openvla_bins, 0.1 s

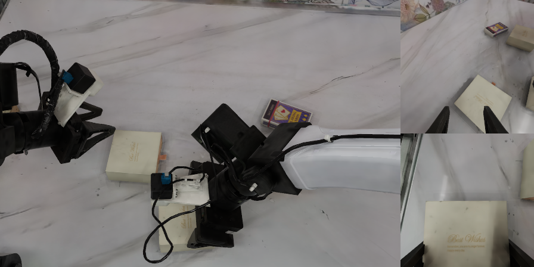R -12 139 703, -53 52 67, -7 -82 57, 91. L -168 -20 715, 68 -12 72, 58 69 -43, 44. Camera 707, 1 -55 -83

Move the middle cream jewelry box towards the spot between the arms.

128 128 128 128 129 128 241 130 129 127 127 131 131 106
